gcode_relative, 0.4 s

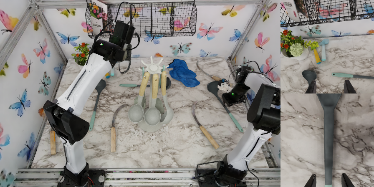R 359 -432 37, 4 -2 -100, 32 -95 3, 35. L 478 137 330, 79 14 -60, 4 -98 -17, 34. Camera -106 31 835, 56 1 -83, 0 -100 -2

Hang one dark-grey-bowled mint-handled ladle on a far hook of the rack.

T1 G91 G1 X-1.3 Y0.5 Z-15.4 A0.5 B2.2 C-0.3 S36.2
T2 G91 G1 X0.0 Y0.0 Z0.0 A0.0 B0.0 C0.0 S35.2
